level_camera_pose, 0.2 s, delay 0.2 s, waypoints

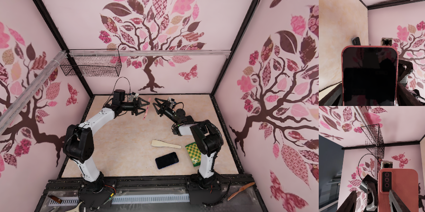R -21 629 552, -77 -28 57, -31 95 4, 46. L -85 659 534, 92 32 22, 33 -94 -2, 74. Camera 893, 0 77 64, 100 0 0
R495657388423472557469595504046 L479665383592532522533406498074

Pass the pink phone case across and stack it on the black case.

R495657388422473557470595504045 L479665383592533522534406498063
